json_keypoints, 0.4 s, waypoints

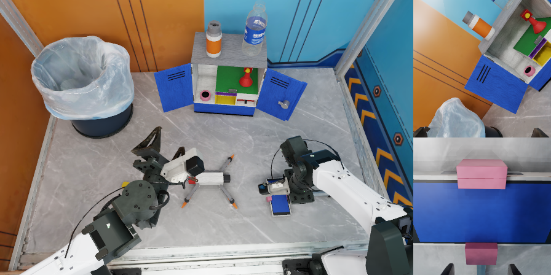R 221 -267 42, 0 -10 -99, 100 1 0, 43. L 287 90 307, 96 -26 -7, -20 -53 -82, 84. Camera 2 18 860, 47 -3 -88, -5 -100 0
{"right": {"points": [220.7, -254.9, 161.3, 190.1, -267.7, 41.9, 252.6, -266.8, 42.1]}, "left": {"points": [171.8, 121.6, 314.8, 276.8, 62.5, 263.7, 298.0, 118.3, 349.4]}}

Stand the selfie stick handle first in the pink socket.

{"right": {"points": [220.5, -258.3, 134.5, 190.3, -270.4, 14.7, 253.9, -269.8, 15.5]}, "left": {"points": [171.8, 121.7, 314.5, 276.7, 62.5, 263.4, 298.0, 118.5, 349.2]}}
